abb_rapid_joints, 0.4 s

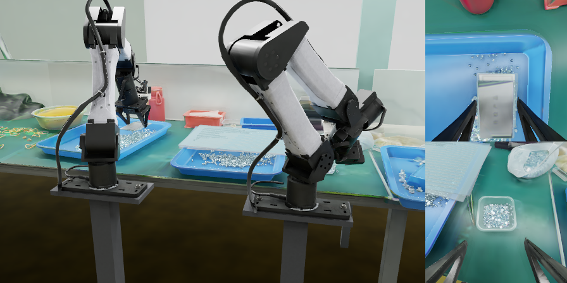R joints -43 53 13 -19 -36 -46, 211 -291 51, 71 15 -68, 22 -98 2, 91. L joints 16 119 86 -39 9 25, 452 338 54, 35 -5 -94, -17 -99 -1, 63. Camera -807 -226 418, 93 22 -30, 23 -97 0
T_ROB_R: MoveAbsJ [-43.4,53.1,13.1,-18.9,-36.4,-45.7], vmax, fine, tool0;
T_ROB_R: g_MoveTo 91.5;
T_ROB_L: MoveAbsJ [16.2,118.6,86.3,-39.1,8.9,25.0], vmax, fine, tool0;
T_ROB_L: g_MoveTo 63.4;

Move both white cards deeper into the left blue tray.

T_ROB_R: MoveAbsJ [-44.4,54.6,13.0,-18.1,-38.1,-46.4], vmax, fine, tool0;
T_ROB_R: g_MoveTo 91.6;
T_ROB_L: MoveAbsJ [16.3,120.9,83.0,-34.0,9.0,24.5], vmax, fine, tool0;
T_ROB_L: g_MoveTo 60.2;
